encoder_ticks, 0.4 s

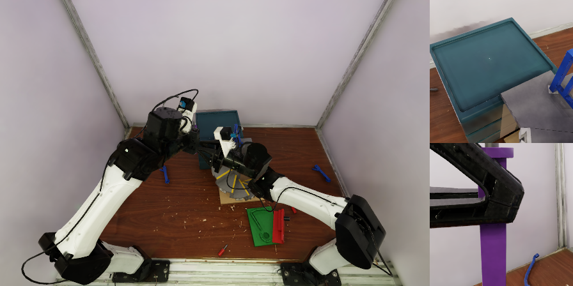R joints 43 89 62 33 -22 10, 315 88 346, 40 91 10, 91 -38 -16, 27. L joints -37 79 103 -51 -11 -7, 329 109 408, 81 -35 -47, -38 -93 3, 16. Camera -110 35 874, 64 1 -77, 2 -100 0
2540,3062,2750,2424,1792,2167,27,1628,2950,3215,1470,1920,1964,16

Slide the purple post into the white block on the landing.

2517,2992,2692,2437,1766,2174,27,1628,2950,3215,1470,1920,1964,0
